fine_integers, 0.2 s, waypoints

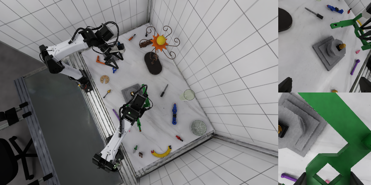R 306 -113 164, 21 9 -97, 49 -87 2, 60. L 325 211 240, 32 -72 -61, -59 -66 47, 99. Camera 297 -149 976, 8 16 -98, 89 -45 0
30638,-11267,16373,-29828,-7859,-3605,6027,32508,21091,24006,22532,-5948,7114,9860

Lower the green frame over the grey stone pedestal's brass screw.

30586,-6935,17945,-29126,-8686,-3197,1925,32509,21095,23995,22531,-5936,7104,9860
